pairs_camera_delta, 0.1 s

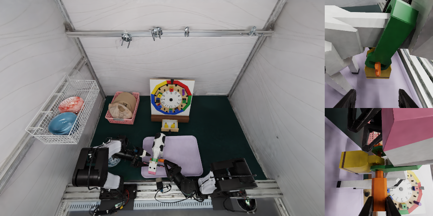R 19 309 743, -61 -55 57, 4 -74 -67, 19. L -88 309 780, 92 33 21, -13 77 -63, 53. Camera 881, 0 -64 -77

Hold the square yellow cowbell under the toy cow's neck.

R: position x=+8 y=+2 z=+2 rotation rx=+1.8 ry=+1.1 rz=-0.3 grip=-12 | L: grip=+1
